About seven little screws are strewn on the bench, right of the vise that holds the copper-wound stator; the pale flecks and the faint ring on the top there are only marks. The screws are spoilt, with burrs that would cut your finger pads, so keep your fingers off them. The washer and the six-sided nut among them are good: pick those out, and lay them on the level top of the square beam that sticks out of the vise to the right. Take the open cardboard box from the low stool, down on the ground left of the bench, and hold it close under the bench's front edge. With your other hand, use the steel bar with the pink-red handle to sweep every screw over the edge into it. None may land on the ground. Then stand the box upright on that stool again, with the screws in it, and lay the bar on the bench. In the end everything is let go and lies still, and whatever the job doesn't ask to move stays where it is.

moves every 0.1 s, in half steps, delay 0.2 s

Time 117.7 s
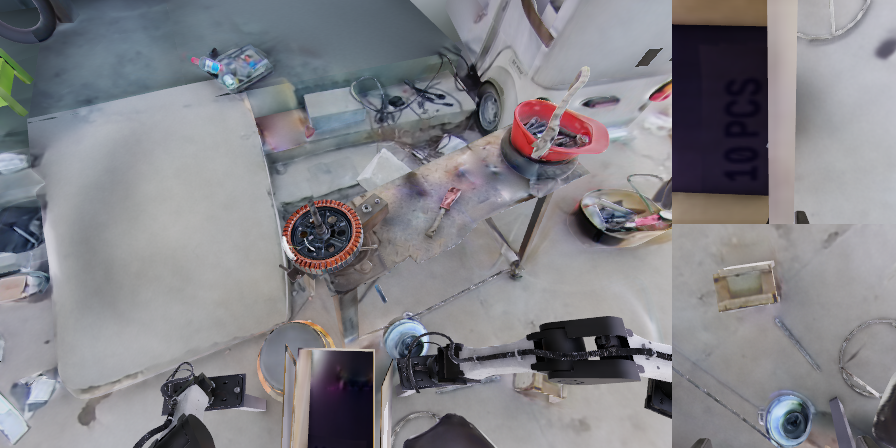C559 R677711264526596497455510411065 L494751207535592518501519402006

L428584581517476533495
L428584593516474531495
L426594604518472531495
L425576596521476533495
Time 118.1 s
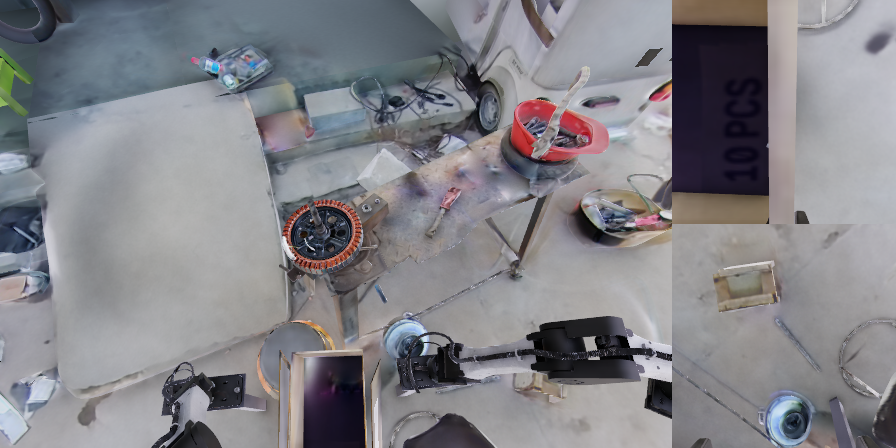C559 R677711264526596497455510411065 L492762208532594514507512401006

L425558584523482534495
L424552590523480532495
L422564605520478531495
L419560605523480532495
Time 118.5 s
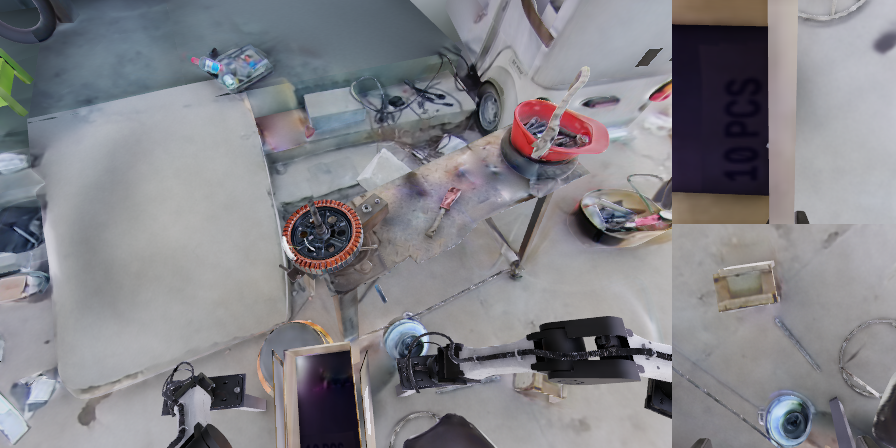C559 R677711264526596497455510411065 L491770212530594513514509401006

L407572618525476536495
L408558603526480538495
L409560609523478534495
L407562620523476532495
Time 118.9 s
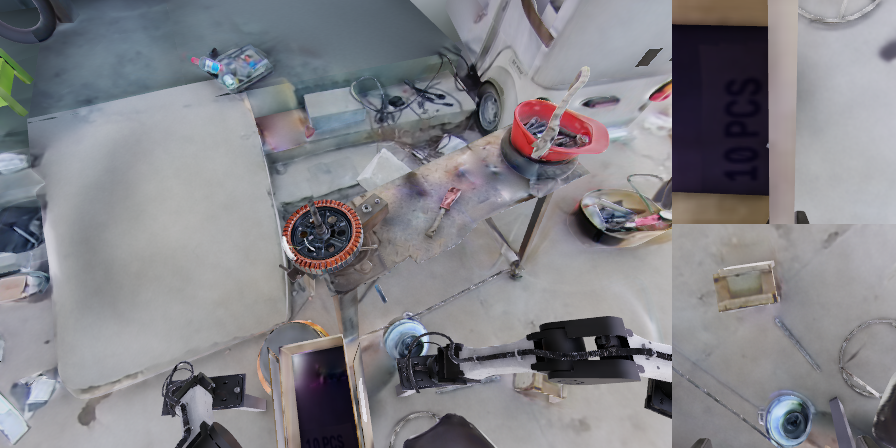C559 R677711264526596497455510411065 L489777219529595514522507403006

L409550607523480532495
L402556615523478536495
L405546600523482536495
L405552610521480533495
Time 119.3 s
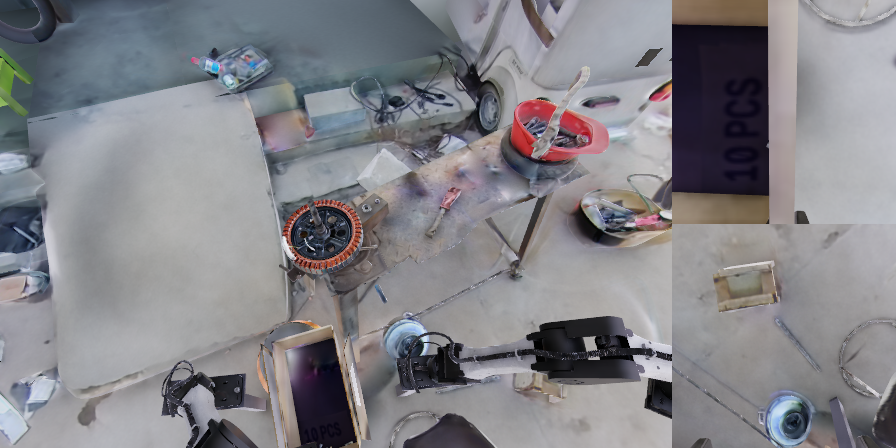C559 R677711264526596497455510411065 L488782228529595515529506404006

L399558621521476533495
L400552607521480535495
L395556610521480537495
L401544590521486535495
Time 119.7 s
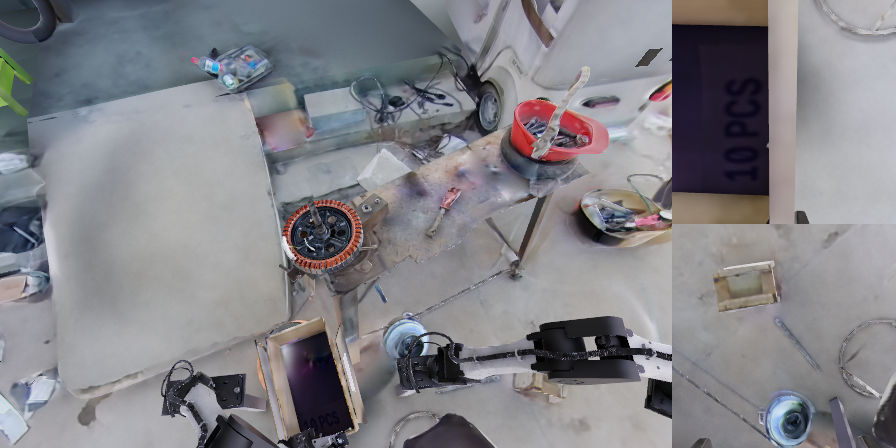C559 R677711264526596497455510411065 L487787237530594516538504407006

L403552600518484531495
L401560611516482530495
L401554597517486533495
L398556595517488533495
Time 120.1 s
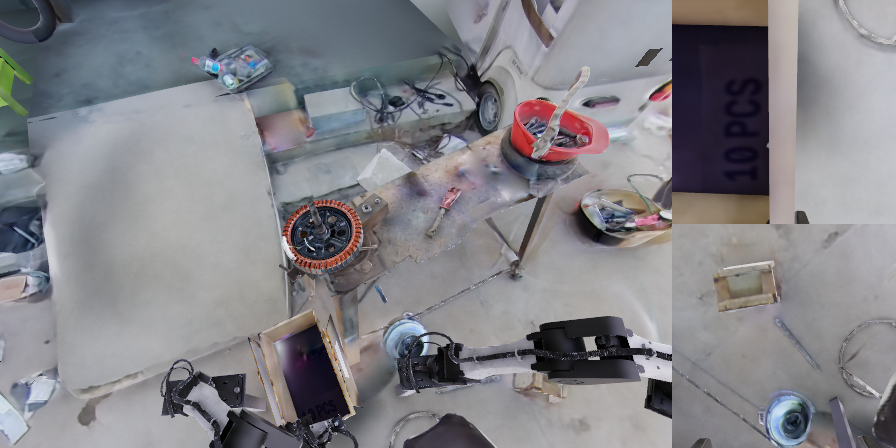C559 R677711264526596497455510411065 L486792245531593518545502411006

L399546577515494534495
L399552577514492532495
L402550574512492530495
L401552570512492530495
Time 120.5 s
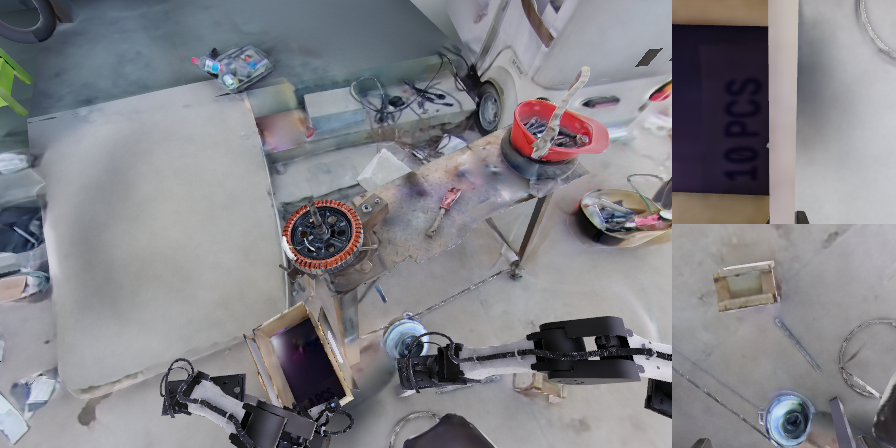C559 R677711264526596497455510411065 L484796252531593520551501414006

L398548564510494533495
L398544554511494535495
L401540548509496535495
L402538541509498535495
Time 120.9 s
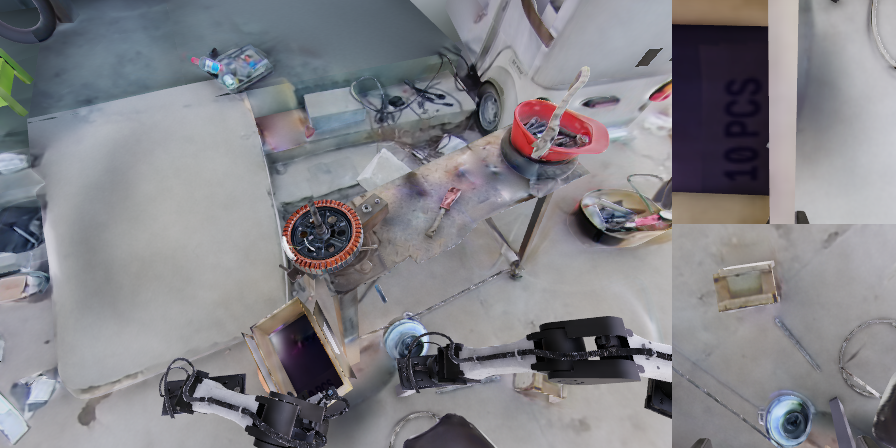C559 R677711264526596497455510411065 L483801260534592522556499417006

L402536539509498535495
L399538538507498537495
L395538537507498537495
L395538535508498539495
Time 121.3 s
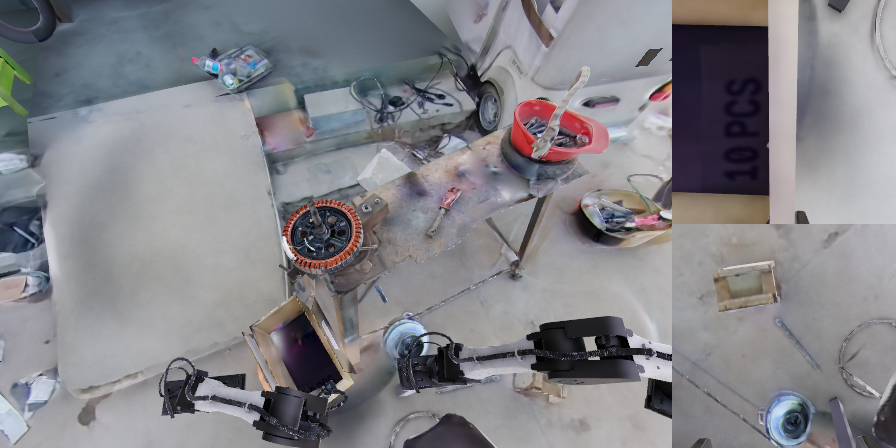C559 R677711264526596497455510411065 L484802263536591522557497418006

L395534528506500540495
L398530522506500540495
L400528519506502540495
L399530517506502540495
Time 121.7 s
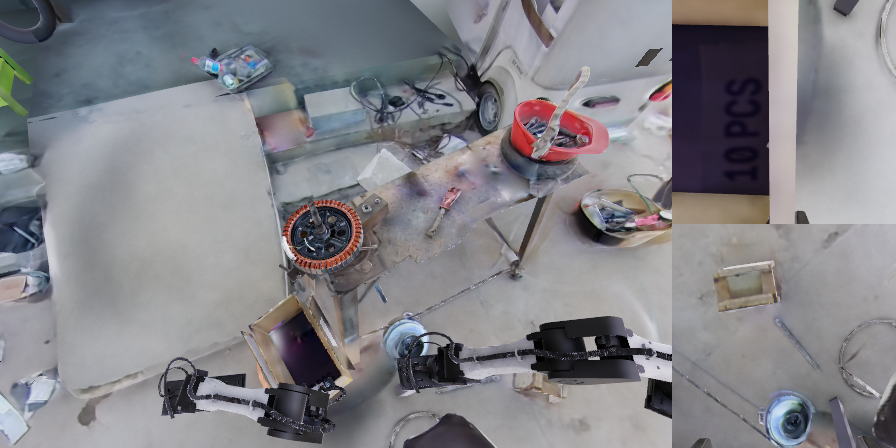C559 R677711264526596497455510411065 L483803265536590523559497419006

L399530517506502542495
L402528519506500540495
L414522517505500536495
L433516513506500529495
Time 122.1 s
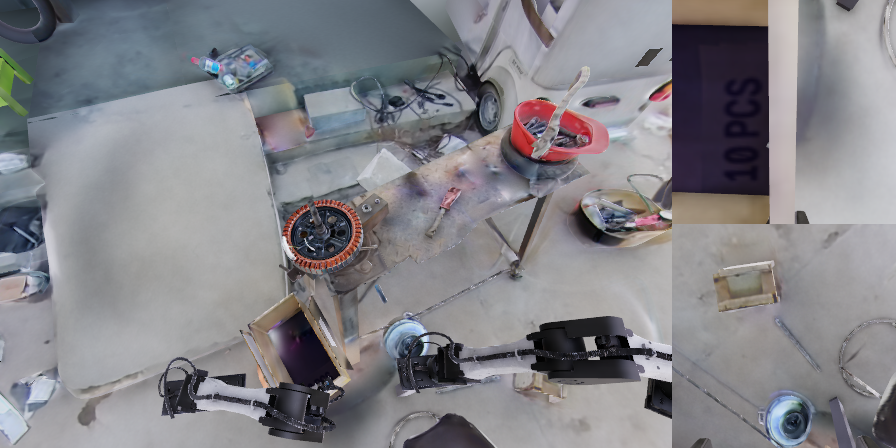C559 R677711264526596497455510411065 L480805265533591523558499418006

L447514508505500526495
L460510504504500520495
L468508504503500516495
L474506503503500514495
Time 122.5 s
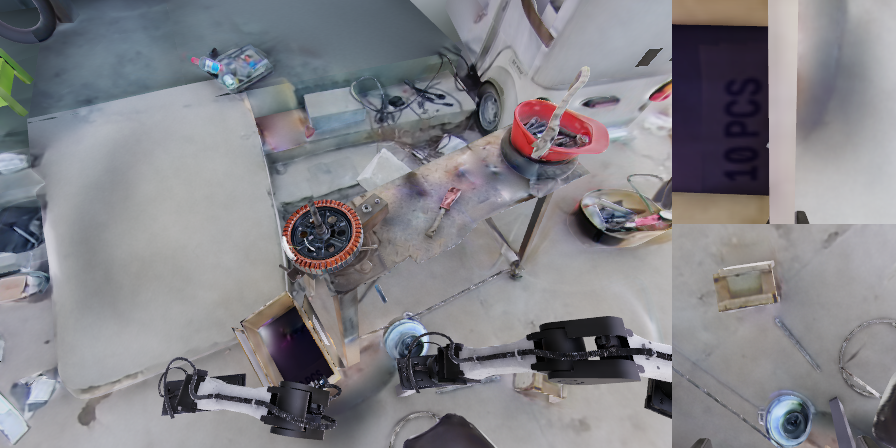C559 R677711264526596497455510411065 L475806266527593524558505418006

L480504502502500510495
L488504500501500506495
L494502501
hold
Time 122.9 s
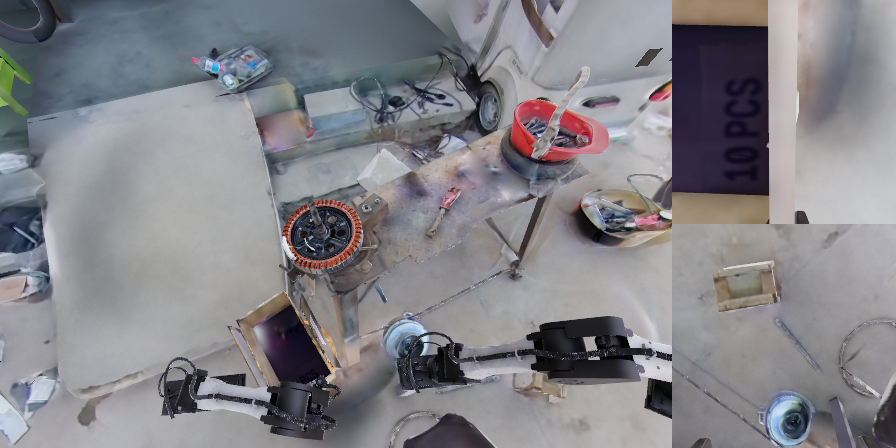C559 R677711264526596497455510411065 L471807267522594525557508418006

hold
hold
L504524501495498497495
L508544500493498495495
L512554498488500492495
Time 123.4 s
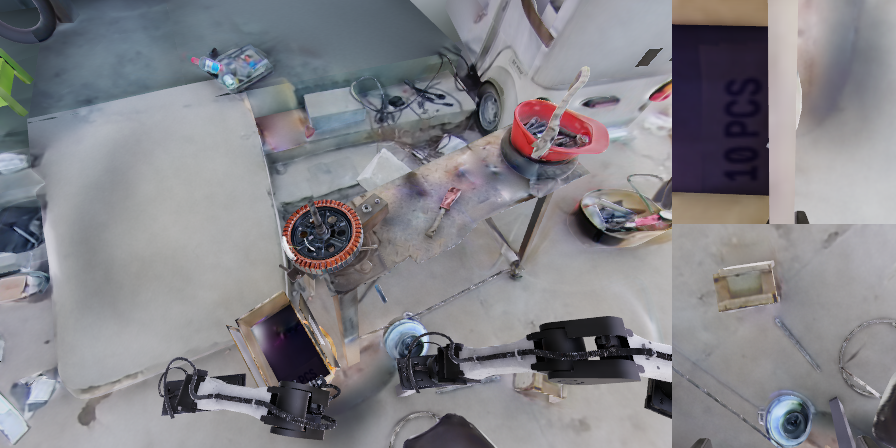C559 R677711264526596497455510411065 L471807267521595525557509418006

L518534497490500490495
L526524495489500488495
L533520494491500485495
L535522493491500483495
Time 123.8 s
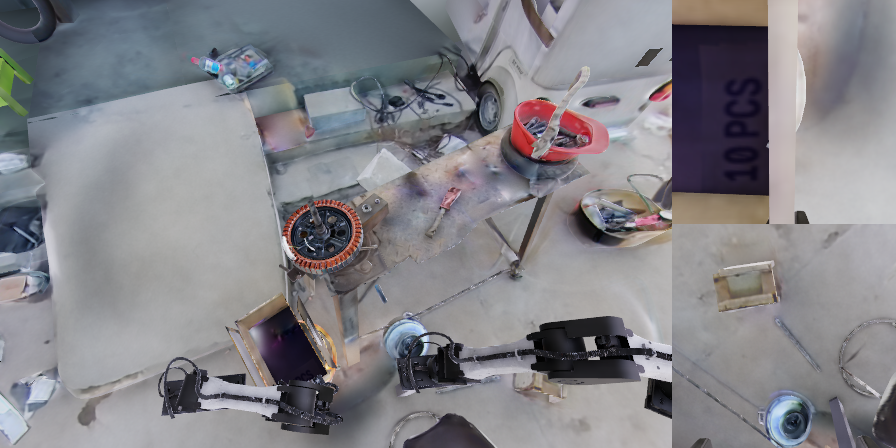C559 R677711264526596497455510411065 L468815267519596522558508419006

L529520494491500485495
L524512495492500489495
L522510496494500491495
L524510495496500491495
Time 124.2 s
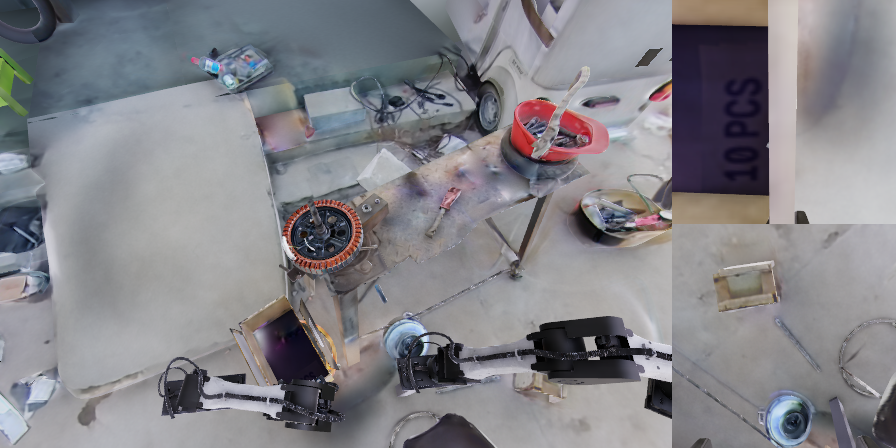C559 R677711264526596497455510411065 L470819267522595520557504418006

L524514495496500491495
L522514496496500491495
L520510496496500491495
L516508497496500491495
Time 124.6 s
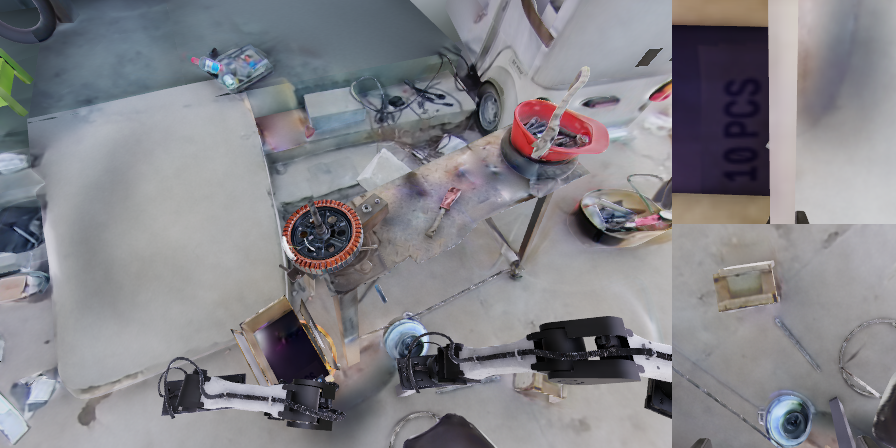C559 R677711264526596497455510411065 L470821267522595520558504418006

L514504497497500493495
L512504498497500494496
L512504498497500494496
L512504498497500494496
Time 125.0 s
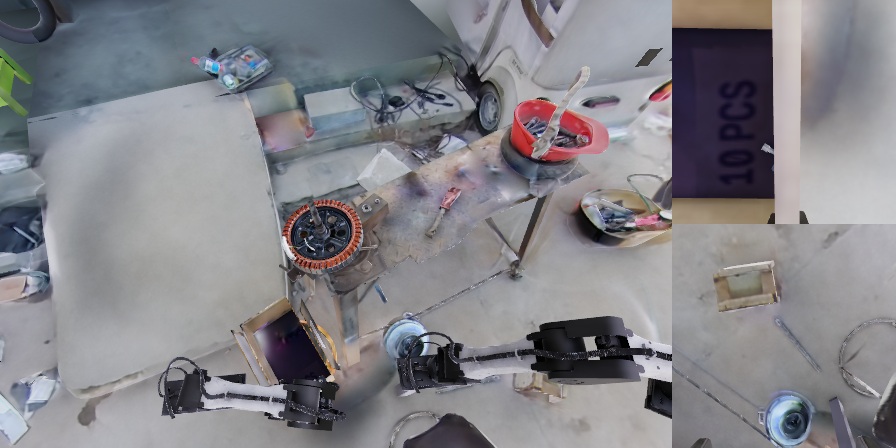C559 R677711264526596497455510411065 L471822267523595520557503418005

L510502498497500494496
L510502498
L508502498
L506502499497500496540
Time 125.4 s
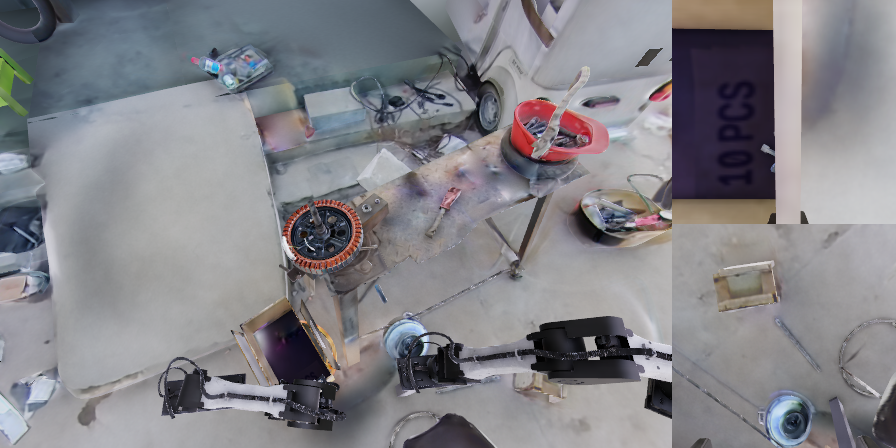C559 R677711264526596497455510411065 L472822267524595520557502418005

L506502499497500496540
L507502493493498495527
L515502485489498494500
L517500482488498492500
L515500483489498494500
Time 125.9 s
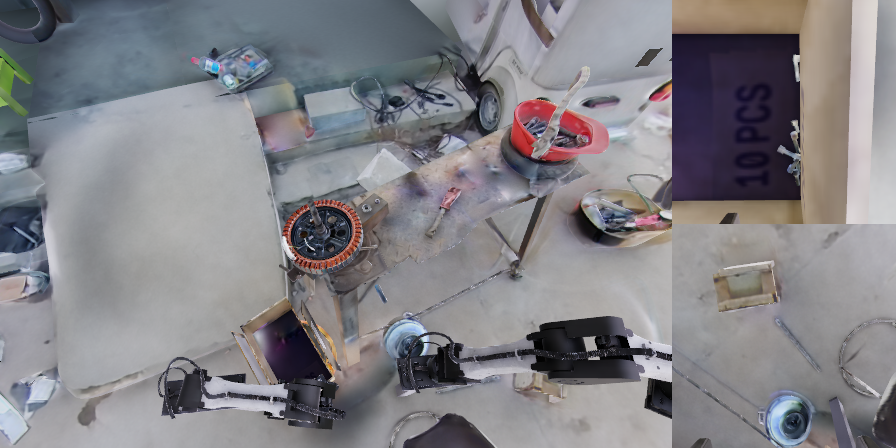C559 R677711264526596497455510411065 L470822269523595523557507418043

L515454493489498494500
L511410506489498498500
L512366520493498497500
L527348525495502495500
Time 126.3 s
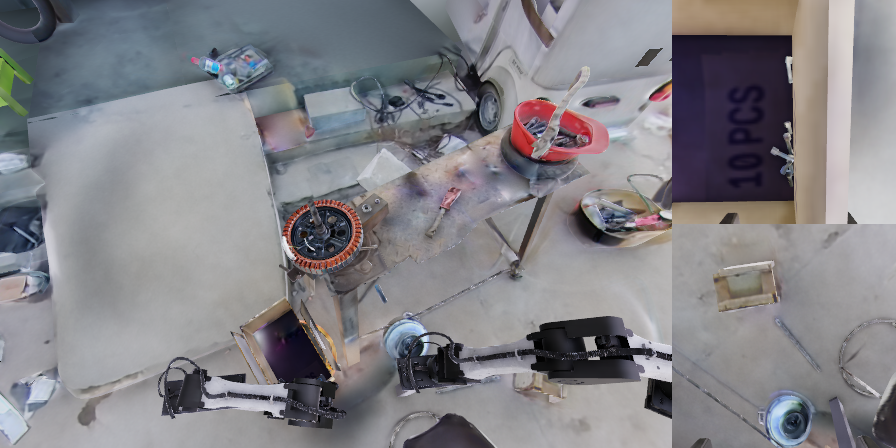C559 R677711264526596497455510411065 L469818269522595521558504419043

L521396514497504496500
L498450502497506505500
L478494492496508511500
L469502490496506513500
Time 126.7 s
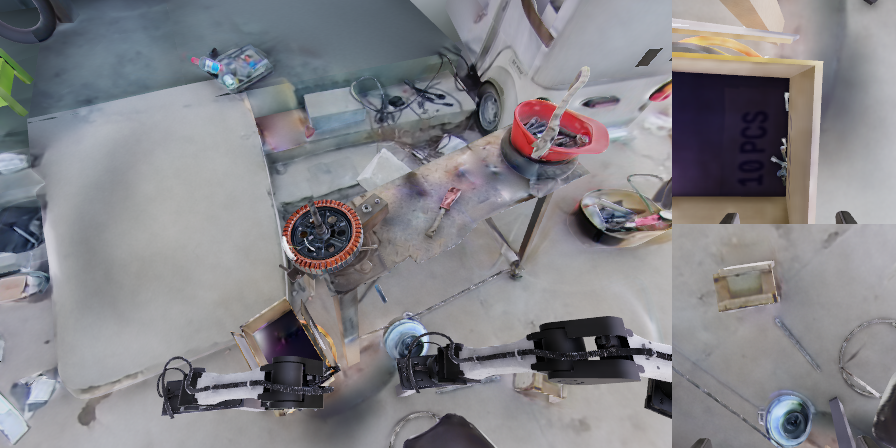C559 R677711264526596497455510411065 L477799274531593521560498420043

L478500492496506511500
L480500492498504509500
L486498492497504507500
L493496495
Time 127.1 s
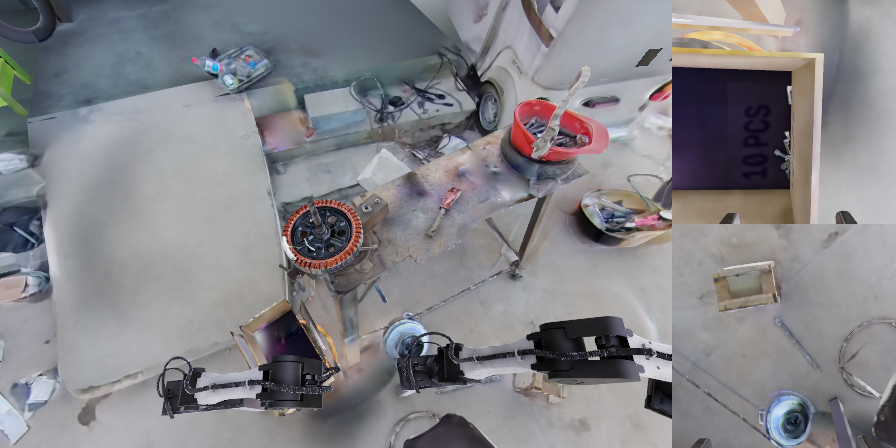C559 R677711264526596497455510411065 L474800273526594520558501419043

L504494497
L510494498
L512494500
L510496500
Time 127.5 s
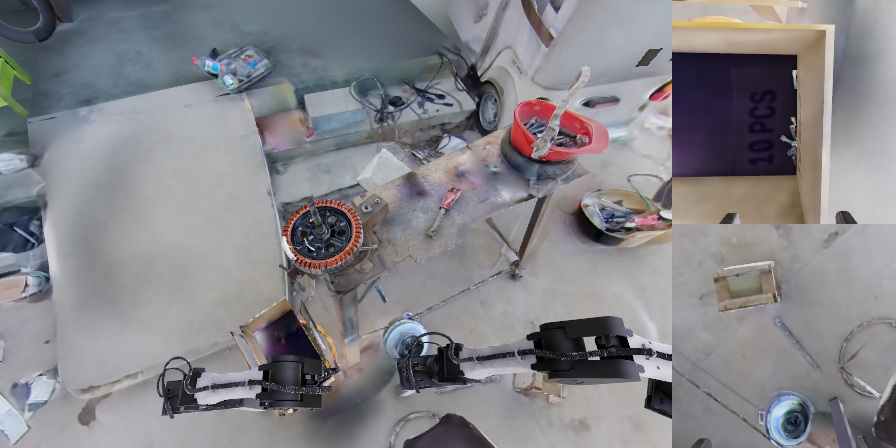C559 R677711264526596497455510411065 L472800272524595519558501418043

L506498501
L504498499
L504498499
hold
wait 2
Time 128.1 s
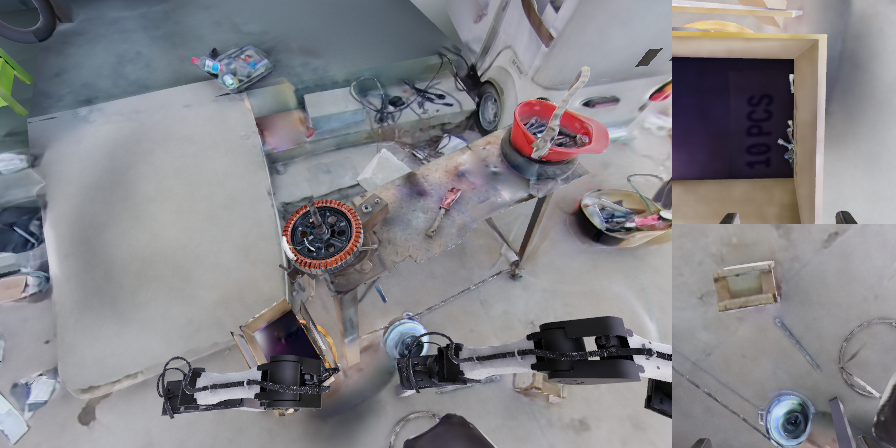C559 R677711264526596497455510411065 L473799273525595519558501418043

hold
hold
hold
hold
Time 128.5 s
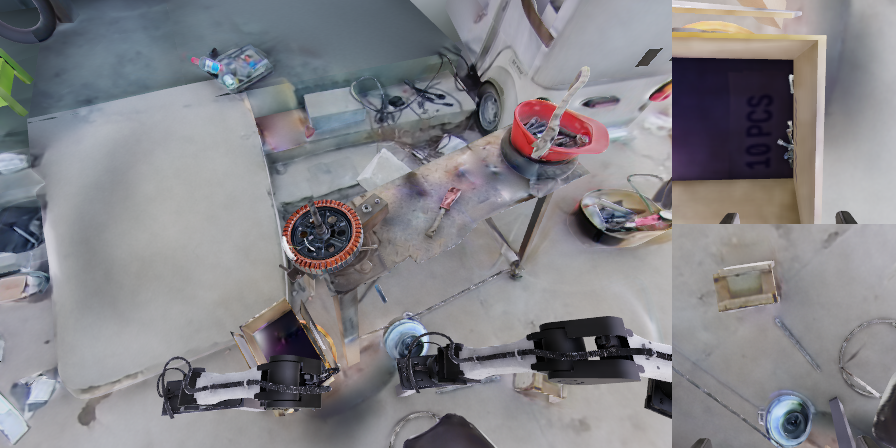C559 R677711264526596497455510411065 L473799272525595519558501418043

hold
hold
hold
hold
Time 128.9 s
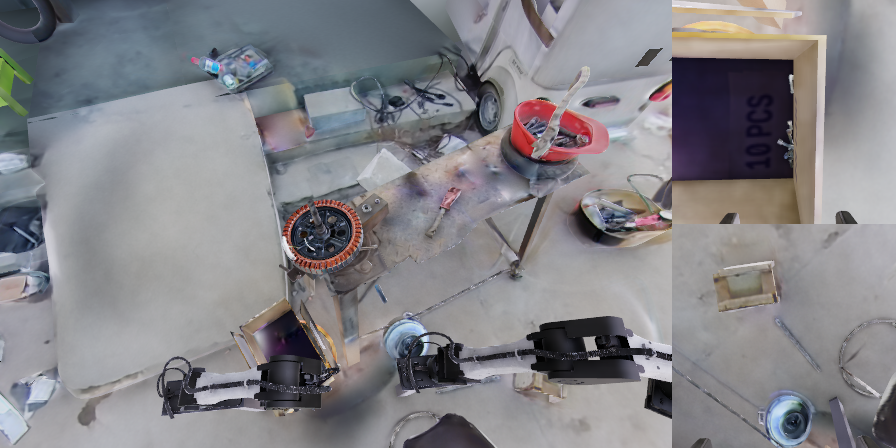C559 R677711264526596497455510411065 L473799272525595519558501418043

hold
hold
hold
hold
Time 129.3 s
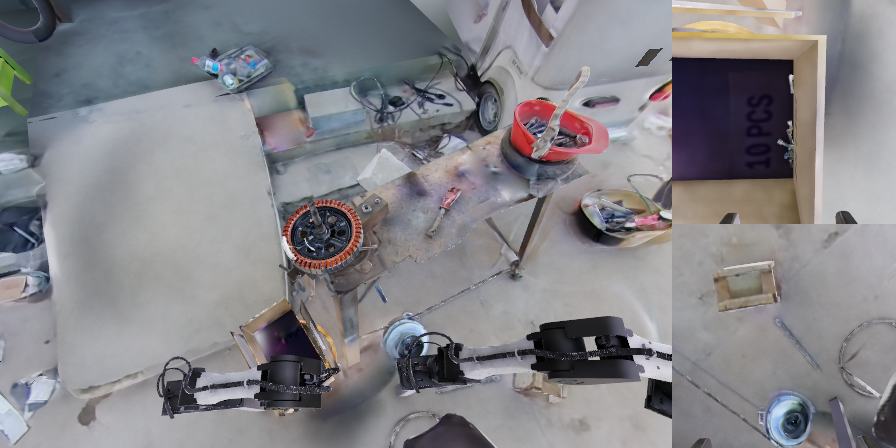C559 R677711264526596497455510411065 L473799272525595519558501418043

done
